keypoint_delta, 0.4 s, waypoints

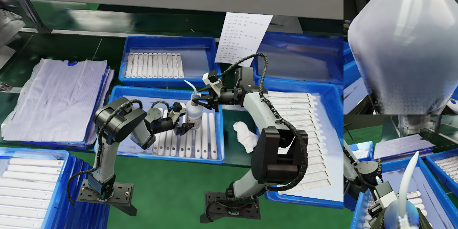R 104 608 461, -93 29 21, 24 11 96, 36. L 96 745 449, 94 8 33, 34 -10 -93, 70. Camera 874, 1 85 53, 100 -2 0

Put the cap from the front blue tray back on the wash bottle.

R499506497512511540495502471 L500497499487500539513490464
